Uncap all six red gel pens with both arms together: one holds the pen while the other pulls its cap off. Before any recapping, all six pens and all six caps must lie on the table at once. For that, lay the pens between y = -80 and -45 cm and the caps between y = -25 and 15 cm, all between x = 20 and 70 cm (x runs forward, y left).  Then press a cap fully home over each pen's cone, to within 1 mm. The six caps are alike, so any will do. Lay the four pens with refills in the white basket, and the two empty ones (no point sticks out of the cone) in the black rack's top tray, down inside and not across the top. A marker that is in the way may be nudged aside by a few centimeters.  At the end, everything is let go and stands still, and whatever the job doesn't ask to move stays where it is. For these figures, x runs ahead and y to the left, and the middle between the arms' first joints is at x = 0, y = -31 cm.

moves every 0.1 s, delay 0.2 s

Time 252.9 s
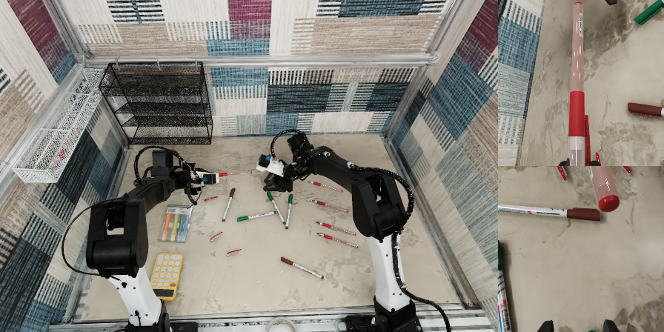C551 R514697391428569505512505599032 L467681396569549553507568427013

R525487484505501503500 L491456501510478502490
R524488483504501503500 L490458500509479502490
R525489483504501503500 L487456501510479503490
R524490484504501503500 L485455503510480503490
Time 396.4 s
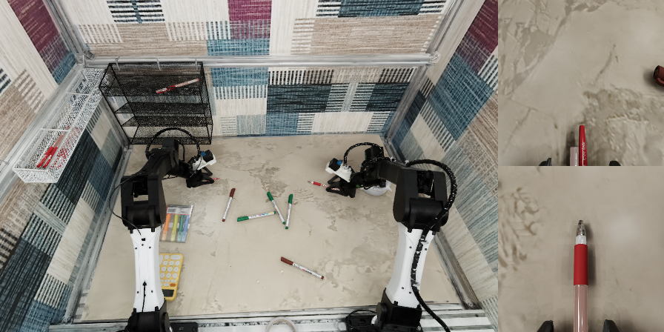C551 R572713403430567526536501593032 L461711413573566518524500403036

R497503501 L497512499498498502500
R497503501 L497511499498498502500
R497503501 L497511499498498502500
R497503500 L497511499498498502500
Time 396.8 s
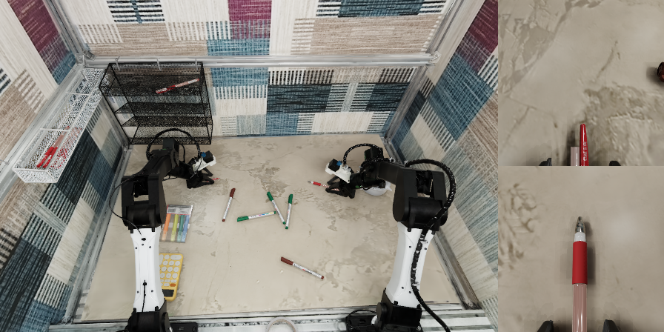C551 R572713403431567526536501593032 L461712413573566518524500403036

R498502500 L497510499498498502500
R499502500 L497508499
R499502499 L498504500
R499502499 L498502500
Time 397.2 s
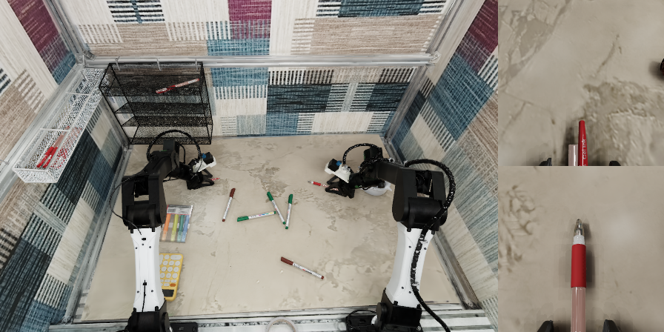C551 R572713403431567526536500593032 L460714413572567518526499403036

R500502499 L498502499
R500502499 L498502499
R500502499 L498502499
R500502499 L499502499
R500502499 L499502499
R500502499 L499502499
L499502499
L499502499
L499502499
R500500500500499500468 L499499499499499500465
R500498500500499500468 L499496499499499500465
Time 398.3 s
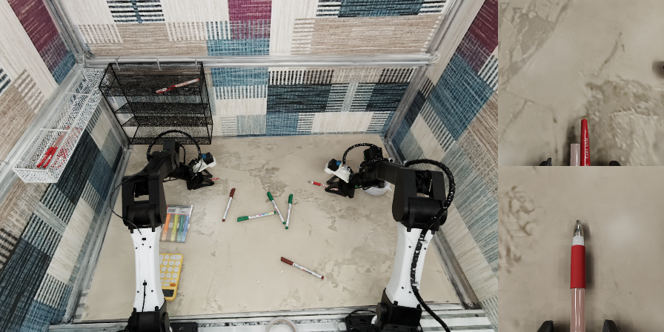C551 R572713403431567527536500593032 L460715413572567519526499403036

R501496500500500499486 L499494497498500500485
R502494501500500499493 L499491497499500500490
R502492501500500499493 L499489497499500500490
R502491501500500499493 L500487497499500500490
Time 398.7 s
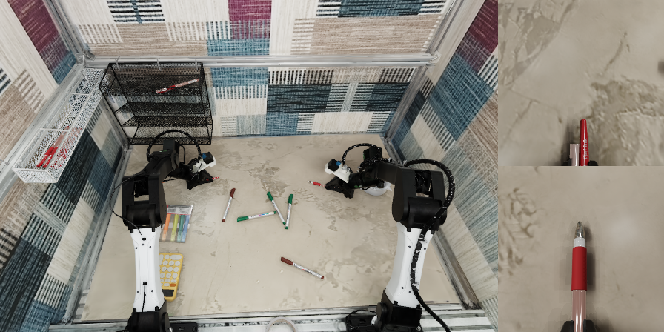C551 R571713403430566526536501593008 L460715414572567520526500404011

R501490500 L499486497
R502490501 L499485496
R502477501 L499468496
R502464501 L499451497
R502452502 L500437496
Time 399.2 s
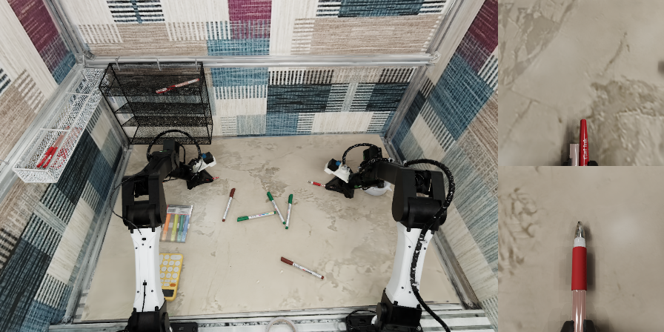C551 R571713403430567525536502593008 L460715414572567519527500404011

R501441504504500499493 L502424498504501499490
R492437498506498500493 L504431490509502499490
R483436491508497500493 L507444481512503499490
R473446482508495501493 L508460475513504499490
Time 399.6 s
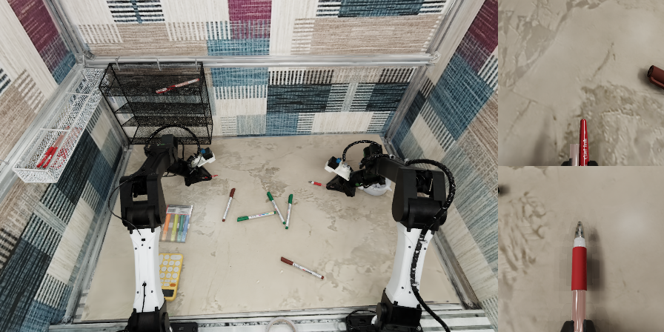C551 R571709401431569521536507593008 L459705412570569517527496404011

R467460476507494501493 L509471480515505499490
R473472478505496501493 L508475492516505499490
R474476481506496501493 L509474494518505500490
R474475483508497501493 L509472494519506500490
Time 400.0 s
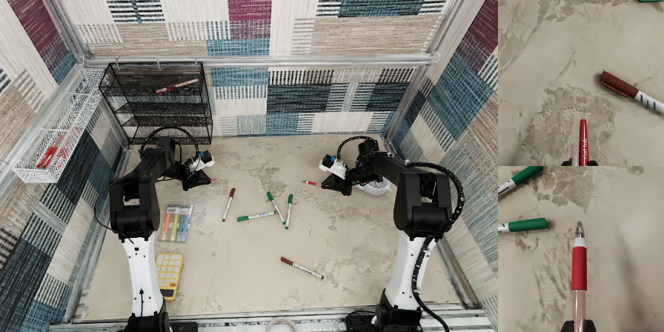C551 R561702392430569516529507595008 L461702401570569517526497404011

R477471487510497501493 L509470494518506500490
R473469487510496502493 L509469495519506499490
R472470488511496502493 L509471493519505499490
R476473489510497502493 L508473492517505499490
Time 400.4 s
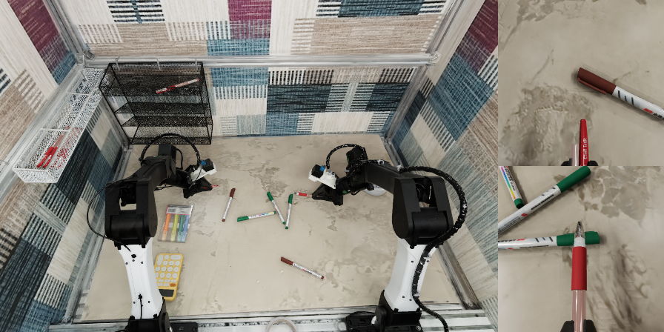C551 R553702384429570511524509597008 L462702396570569520524504403011

R473474486509497502493 L509472493518506499490
R472473486509497503493 L509471493519506500490
R475473489509497503493 L509473493518506500490
R472473487509497503493 L509473491518506500490
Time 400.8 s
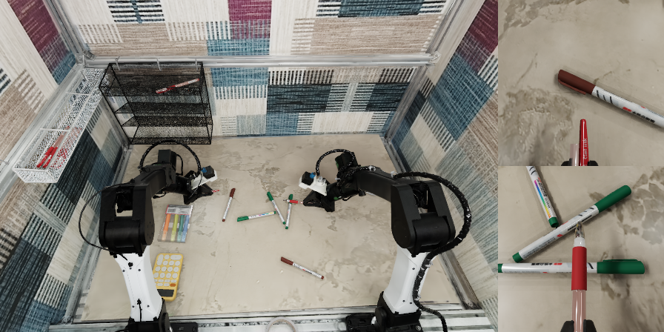C551 R544702376429570508519508598008 L464702389570568523521511403011

R471473487510497503493 L510474490519506500490
R474474488509498503493 L509475490518506499490
R472474488509497504493 L510475487520506499490
R470474488509497504493 L510475486521506500490
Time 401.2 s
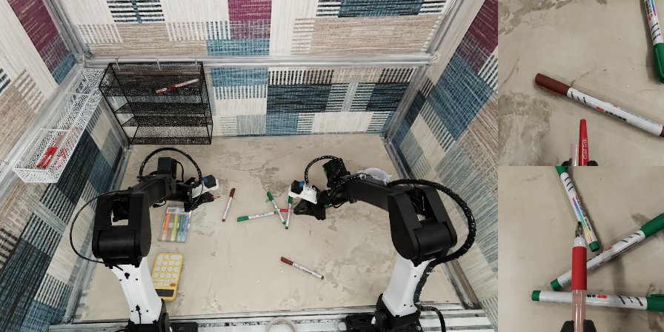C551 R534702367429571503513508599008 L465702382569567525518517403011

R474475490509498504493 L510476486520506500490
R471474487509497505493 L511475485521507500490
R469474487509497505493 L512476483523507500490
R472474490509498505493 L511478483521507500490
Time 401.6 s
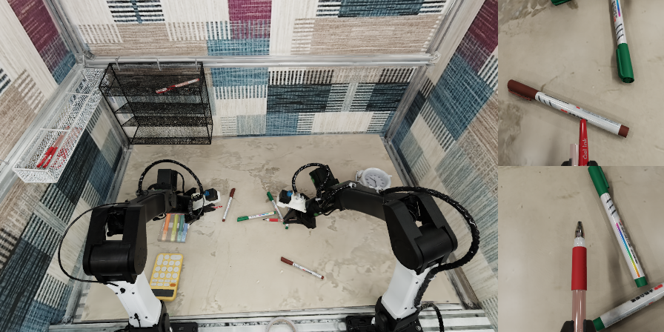C551 R526703360430571500508508599008 L467701374569566529515526405011

R471474489509498506493 L512477480523508500490
R471474490509498506493 L512477480525508500490
R471474491508498506493 L512479476524508500490
R473473493508498506493 L512478479523507500490
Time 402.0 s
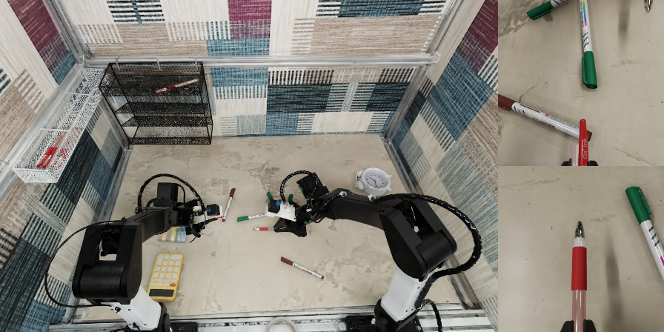C551 R517703352430571497503508600008 L470701362570563533510537408011

R478473497508499507493 L511477487522506500490
R483474500508500507493 L509478492520506500490
R485474502508500507493 L508479495518505500490
R487473503508500507493 L507481497516505500490
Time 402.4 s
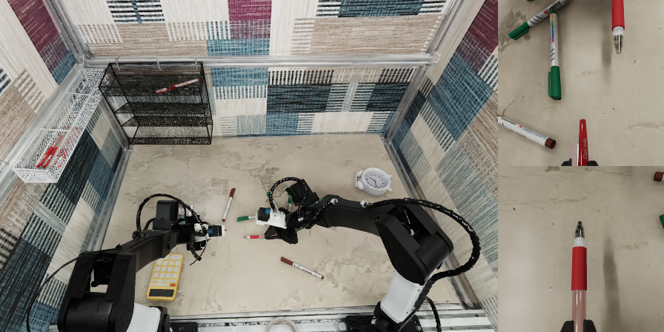C551 R511703346430572494499507600008 L473701352571560538506548413011

R488472504508500507493 L507482498515505499490
R489472504507500507493 L507482499514504499490
R489472504507500507493 L507482500513504499490
R489473504507500507493 L507481499513504499490
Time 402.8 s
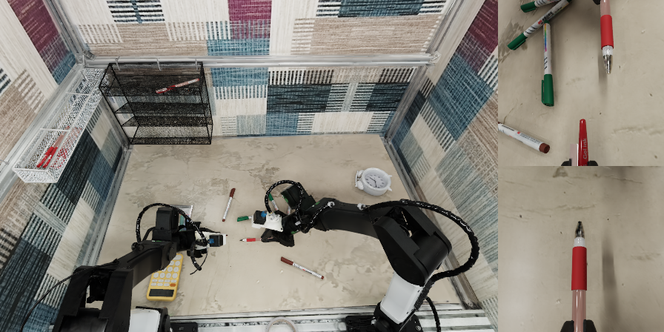C551 R508704345431572494499507600008 L473701349571559540504553415011

R489473505508500507493 L506481500513504499490
R491473506508500507493 L506482501512504499490
R492473507508500507493 L505482504510504499490
R494473508507500507493 L505482506510503499490
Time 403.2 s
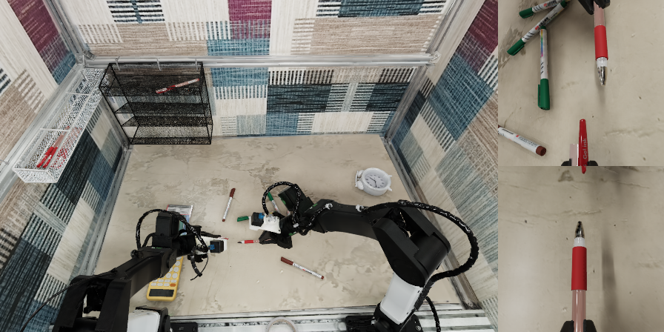C551 R507703343431572493498507600008 L474701346571557541502557418011

R494473508507500507493 L504482507509503498490
R494473508507500507493 L505482507509503498490
R494473508507500507493 L505482506509503498490
R495475507507500507493 L504484506508503498490
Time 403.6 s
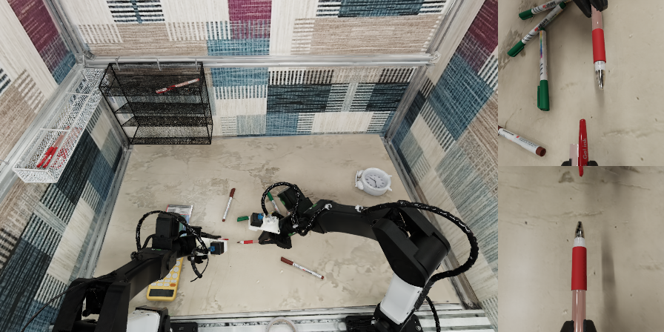C551 R506703343431572494498506600008 L474700346571557542502558418011

R496481506505500505493 L504487504506503498491
R498490503502500503493 L503492502503503499491
R499498501 L503494502
L502495502
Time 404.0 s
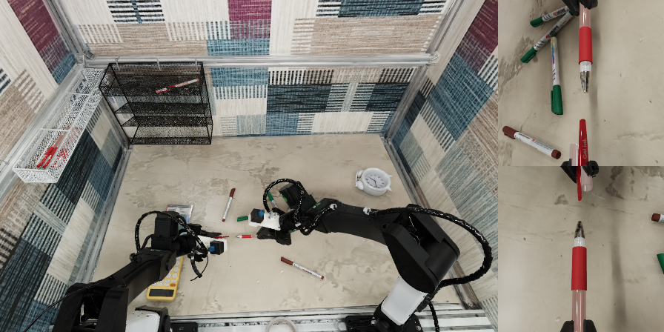C551 R505697345427568498498500600008 L475697347572554544501563422011

L501498501
hold
hold
hold
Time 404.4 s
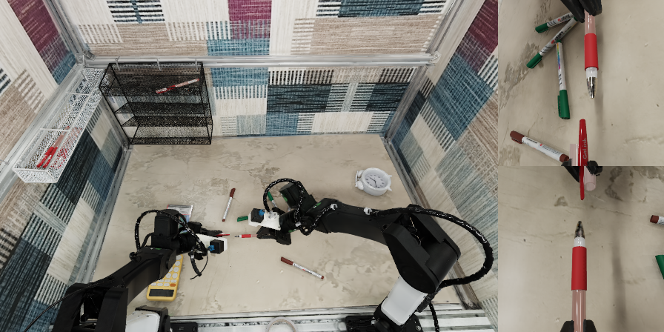C551 R505697345427568498498500600008 L475696348573553544500564423010

hold
hold
hold
R499500502
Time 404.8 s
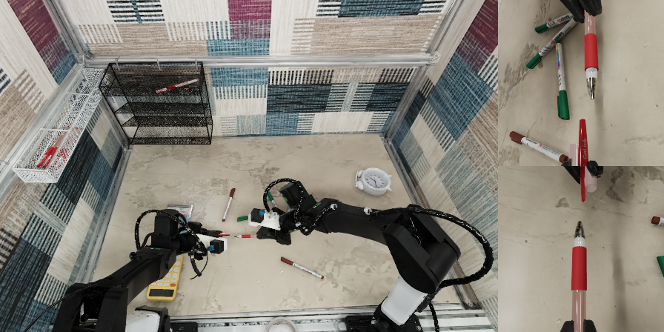C551 R505697345426568498498501600008 L475696348573553544500564423010

R498500503500500501493
R497500506
R495500506500500502493
R493502506
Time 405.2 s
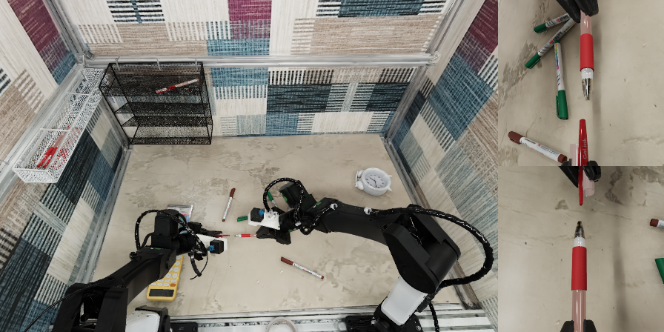C551 R504696345426567498497500600008 L475696348573553544500564423010

R492502504
R492503502
R491502501
R490503500
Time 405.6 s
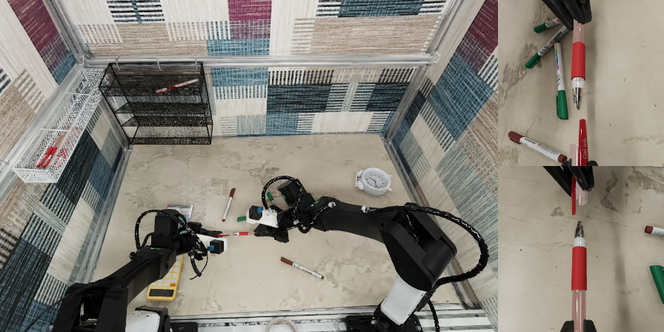C551 R503695347425566498498500600008 L475696348573553544500564423010

R489504499
R492504499
R496505500
R497504501
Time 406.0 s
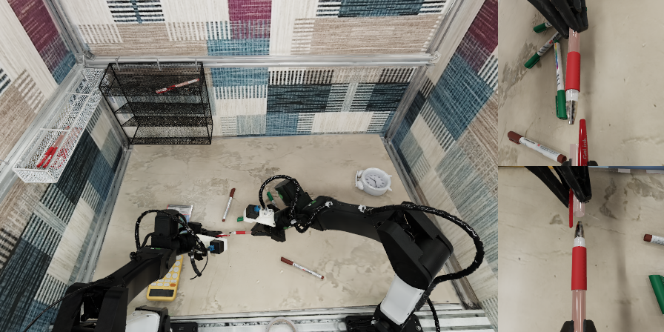C551 R500695347424565498498501600008 L475696348573553544500563423010

R497504501
R497504501
R497504501
R497503500
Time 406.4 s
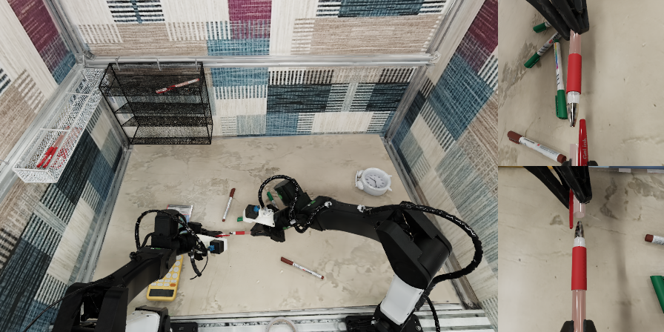C551 R500695347424565498498501600008 L475696348573553544500563423010

R498501500
hold
hold
hold
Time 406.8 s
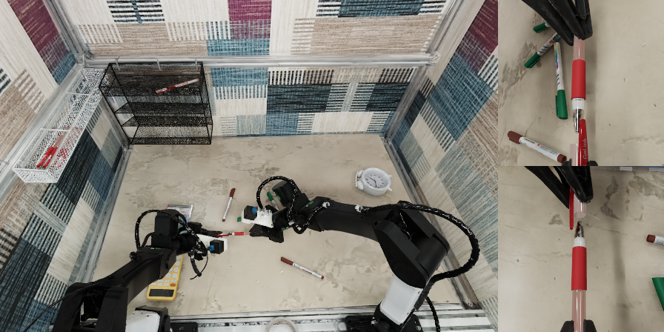C551 R499696347425566498498501600008 L475696348573553544500563423010

R500501501
R498501500
R497501501
R495501501500499501493
R493502501499498502493
R492502501499498503493
R490502501499498502493
